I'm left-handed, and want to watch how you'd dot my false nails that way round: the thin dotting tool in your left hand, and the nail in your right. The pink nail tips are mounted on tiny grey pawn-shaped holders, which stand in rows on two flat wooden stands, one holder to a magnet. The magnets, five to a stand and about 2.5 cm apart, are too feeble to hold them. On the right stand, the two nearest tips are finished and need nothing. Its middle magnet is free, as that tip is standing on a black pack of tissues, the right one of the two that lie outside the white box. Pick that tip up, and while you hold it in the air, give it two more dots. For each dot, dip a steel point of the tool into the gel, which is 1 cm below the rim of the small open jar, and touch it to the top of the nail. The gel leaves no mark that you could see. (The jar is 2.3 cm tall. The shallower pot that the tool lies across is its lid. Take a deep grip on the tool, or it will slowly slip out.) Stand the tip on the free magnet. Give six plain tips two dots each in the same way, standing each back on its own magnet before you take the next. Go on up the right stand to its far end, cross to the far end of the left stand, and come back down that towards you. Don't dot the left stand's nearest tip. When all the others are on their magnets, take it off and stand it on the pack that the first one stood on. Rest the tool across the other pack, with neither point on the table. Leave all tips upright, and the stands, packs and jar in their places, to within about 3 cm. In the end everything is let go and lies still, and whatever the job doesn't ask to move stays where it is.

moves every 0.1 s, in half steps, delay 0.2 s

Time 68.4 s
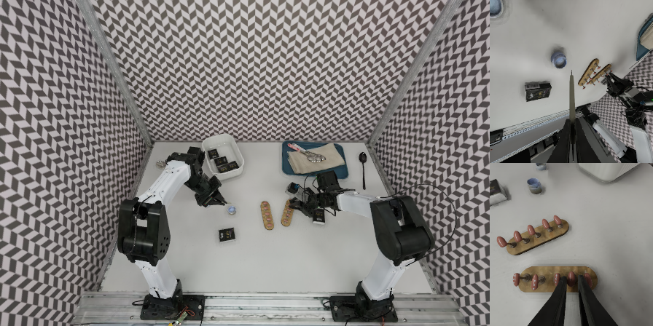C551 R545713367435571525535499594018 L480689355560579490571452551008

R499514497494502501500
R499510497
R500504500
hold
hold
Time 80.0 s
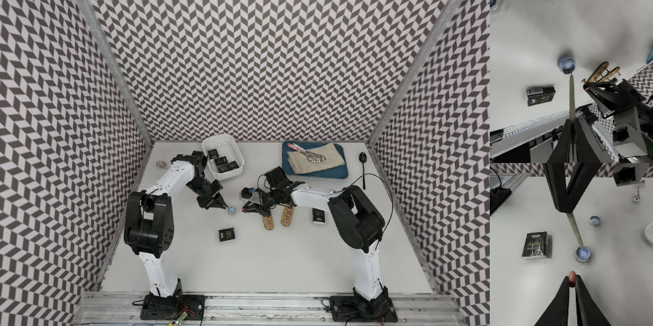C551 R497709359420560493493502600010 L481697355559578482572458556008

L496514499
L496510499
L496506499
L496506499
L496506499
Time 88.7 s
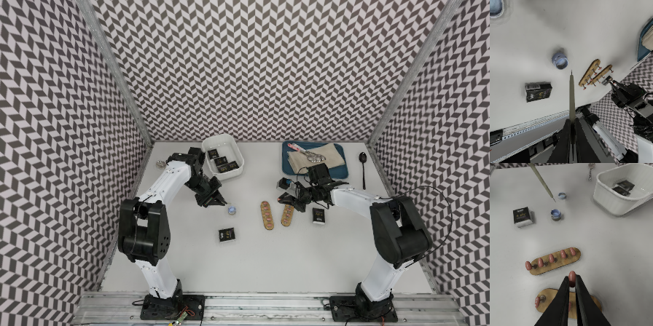C551 R537703367428566521526498597010 L480689355560579490571453552008

R539534499499514490500 L498494499
R526528500500510493500 L498494499
R515516503502506494500 L498494499
R513514499499506494500 L500494500
R514514497498506496500 L501494498
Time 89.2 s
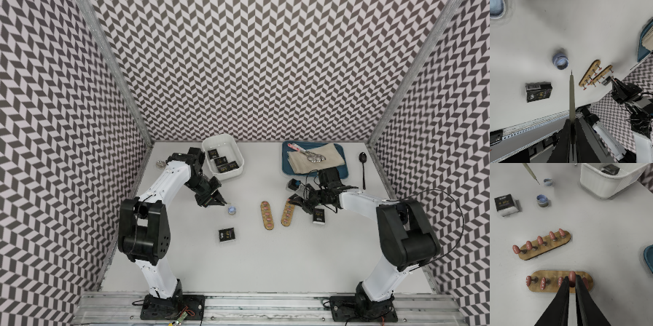C551 R543706368431568526533496594010 L480690355560579490571453552008

R512516496496506495500 L501494498
R513516494496506495500 L501494498
R513516494496506495500 L501494498
R511514495496506495500 L501494498
R508506498 L501494498
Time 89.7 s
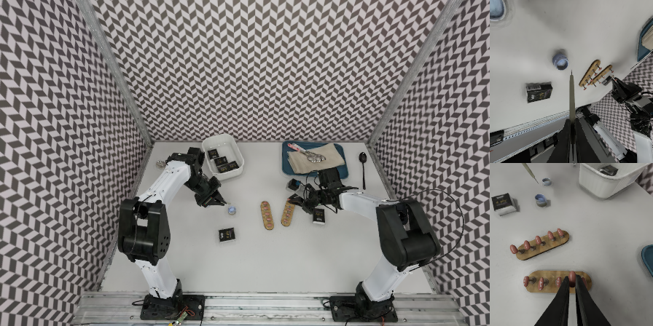C551 R544707367432568527534496594010 L480690356560579490572453551008

R504500501 L501496498
L501496498
L501496498
L501496498
hold
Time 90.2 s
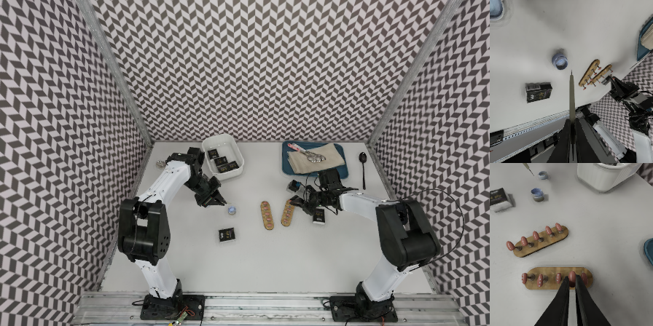C551 R545708367434570528536497593010 L480689356560579490571452551008

hold
hold
hold
hold
R502500501
R503502502
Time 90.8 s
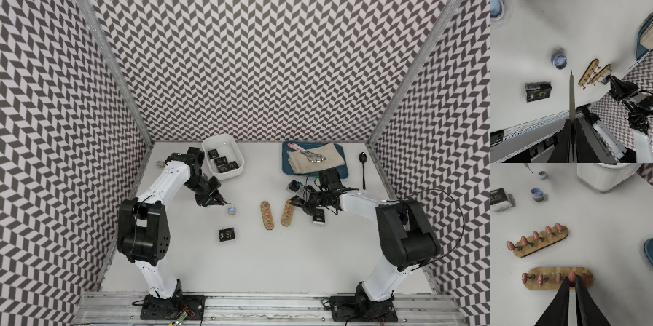C551 R545708367434570528536496593010 L480689355561579490571452551008

R503506502497498501500
R502510501
R498516499
R497522498496496499500
R497528498493496500500
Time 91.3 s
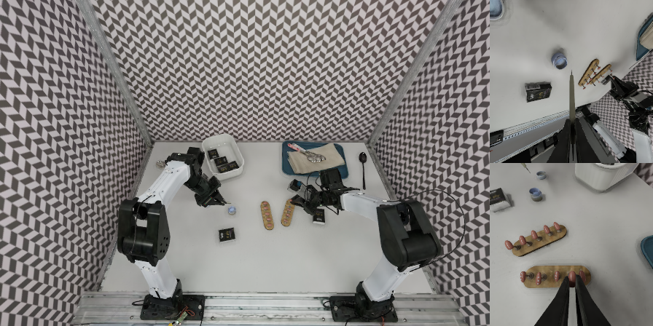C551 R546708368434570529537496593010 L480689355561579490571452551008

R495536497491496499500
R495538497491496499500
R496536499491496499500
R496530499493496500500
R494528501496496499500
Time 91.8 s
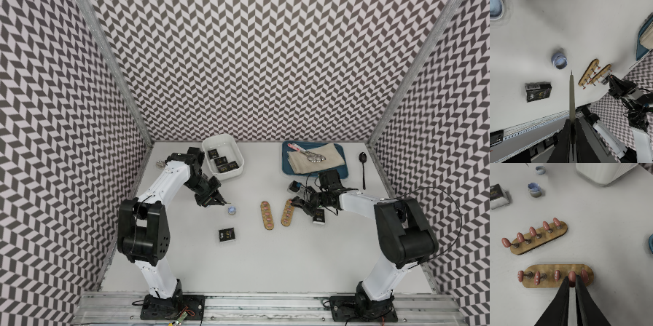C551 R546712367435571526537499593010 L480689355561579490571452551008

R494522501
R495518504
R494516501
R494518501
R494516501
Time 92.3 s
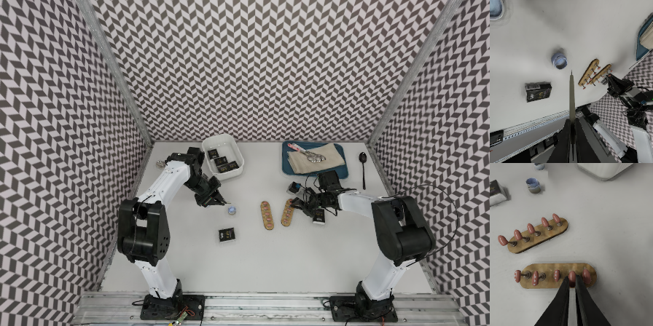C551 R546713367435572525537501593010 L480689355561579490571452551008

R494516501
R494514501
R496504502
R496498502
R496498502
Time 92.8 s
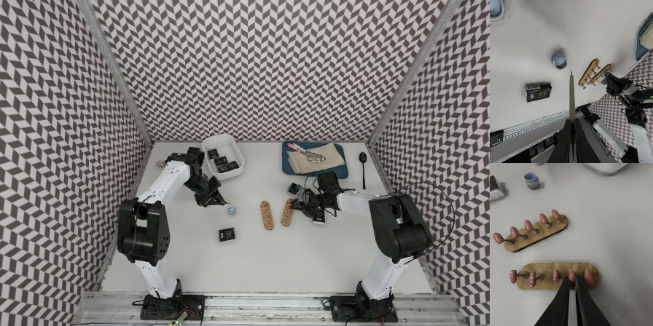C551 R546715367435572524536501593010 L480689355561579490571452551008

hold
hold
hold
hold
hold
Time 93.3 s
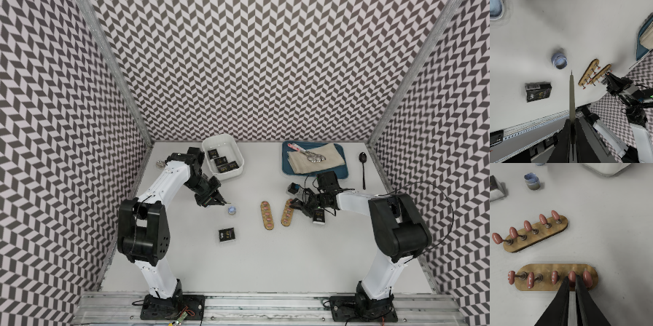C551 R546715367435572524535501594010 L480689355561579490571452551008

R500500500497500501514
R500500500497500501508
hold
R501500496
R501502496
hold
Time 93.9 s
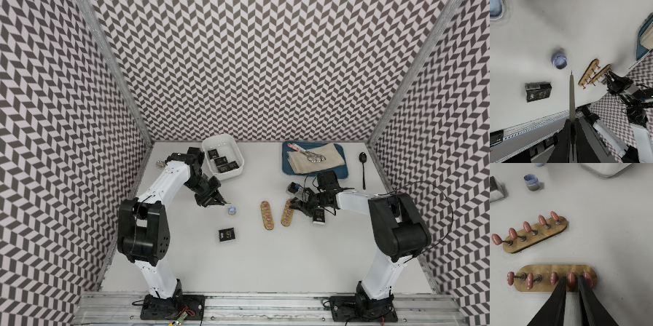C551 R546715368435572523535501594019 L480689355561579490571452551008

hold
R500490500502500501500
R500482500504500501500
R499468502509500501500
R499452502512500503500
R499438504515502503500
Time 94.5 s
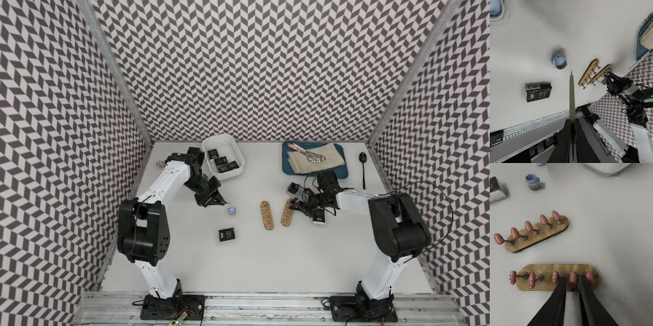C551 R546715367435572523535502594019 L480689355561579490571452551008

R501432503517502504500
R502444501513502502500
R503458499511502502500
R505474511504500501500
R509480523500502500500
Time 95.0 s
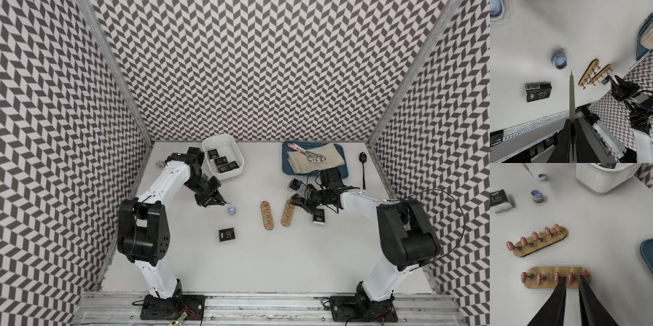C551 R546706368433569528535496594019 L480689355561579490571452551008

R509490530498500499504
R512508529
R511526512
R507528500
R504514501
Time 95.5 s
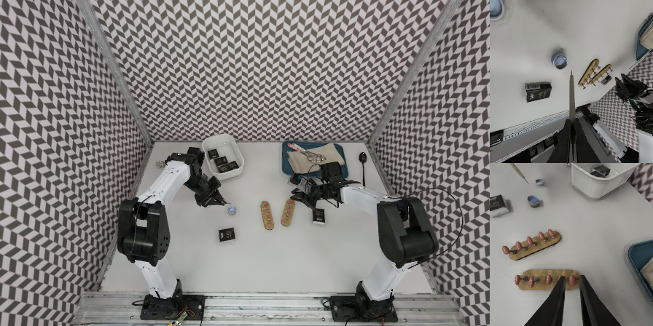C551 R546706372433569527535497594022 L480689355561579490571452551008

R504508501
R504506501
R504506501
R504506501
R504506501
R504506501
R503506499
R503504499
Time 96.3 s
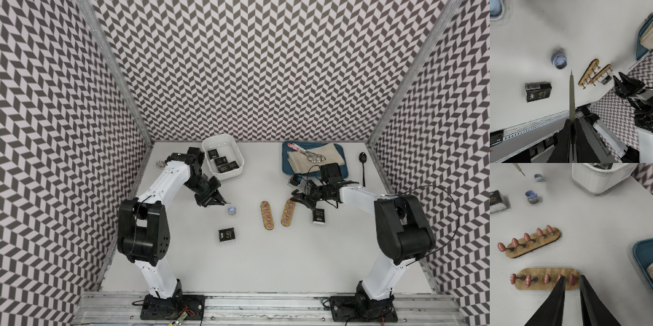C551 R547707372434570527535496594022 L480689355561579490571452551008

hold
hold
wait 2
R502506501498500499496
R503512502496500499500
R503520502
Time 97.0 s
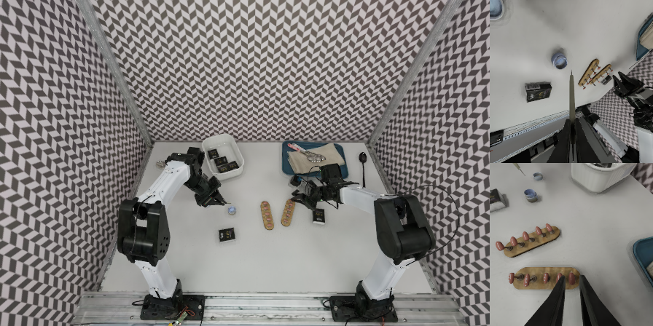C551 R547708372434570527535496594021 L480689355561579490571452551008

R503520502496500499500
R501518503496500499500
R499516502
R499514502497500501500
R499512502
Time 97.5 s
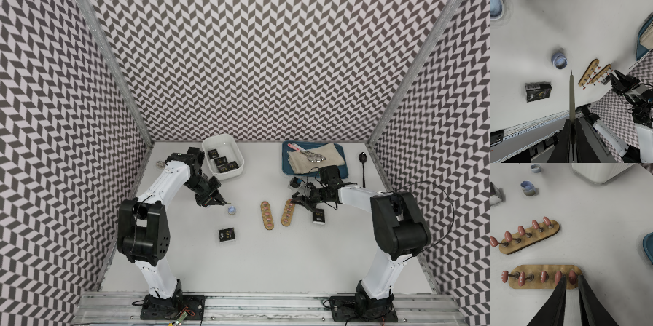C551 R548713372434571525535500594019 L480689355561579490571452551008

R499510502497500501500
R499510502
R500508500
hold
hold
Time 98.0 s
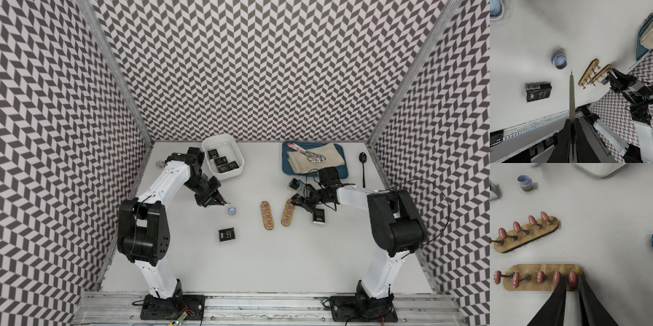C551 R548715372434572523535501594019 L480689355561579490571452551008

hold
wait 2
R498500499498500499495
R500500500498500499495
R500500500498500499494
R500500500498500499495
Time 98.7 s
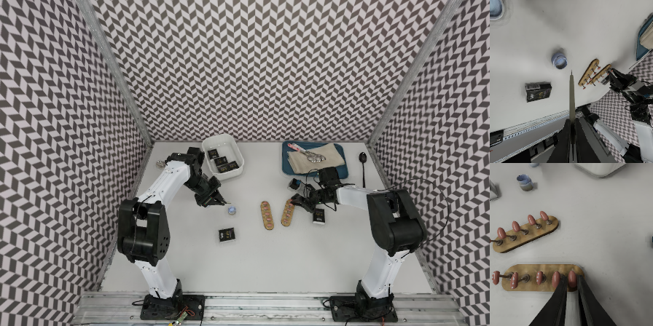C551 R548715372434572524535501594014 L480689355561579490571452551008

R500500500498500499495
R500500500498500499495
R499500502498500499495
R499500502498500499495
R499492502502500501507
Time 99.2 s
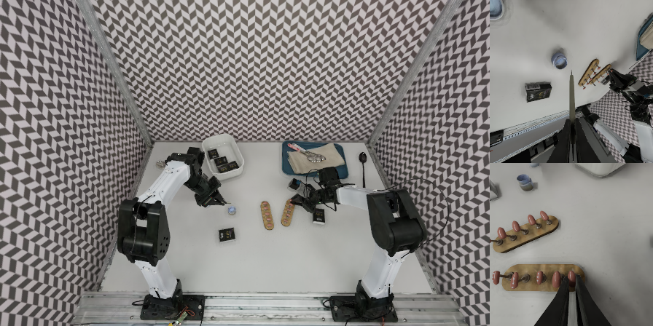C551 R548715372434572523535502594011 L480689355561579490571452551008

R499484502
R499470502507500500500
R498456503511500502500
R499442504513500502500
R498430506518500502500
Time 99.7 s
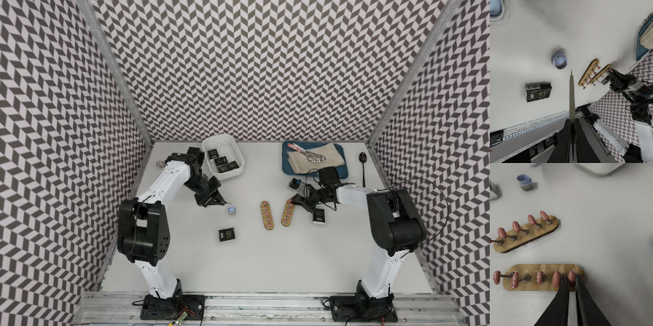C551 R548715372434572523535503594011 L480689355561579490571452551008

R486428503515498503500
R474432500512494503500
R444448490508488506500
R417458481506480509500
R388468469505474511500 L500506500497498501493
